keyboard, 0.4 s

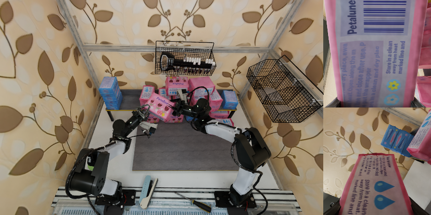R 25 582 506, -97 -12 23, -2 92 39, 70. L -64 584 491, 70 -27 66, -2 91 41, 66. Camera 882, 0 77 64, 100 0 0

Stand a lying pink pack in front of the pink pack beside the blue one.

R> x41 L> a1 r1 w1 x34
